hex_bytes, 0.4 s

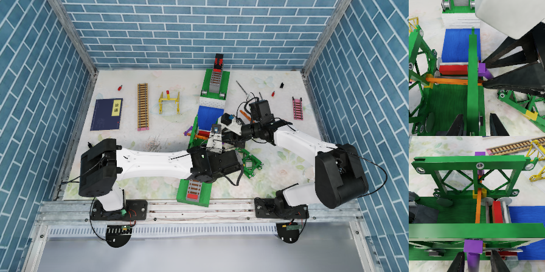R 85 755 425, -82 56 13, 17 2 99, 28. L 52 727 365, 14 62 77, 98 0 -18, 28. Camera 890, 2 87 49, 100 -2 0

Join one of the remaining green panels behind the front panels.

7D07BE7068367E3836B1B8027FA7F4800800800B1D
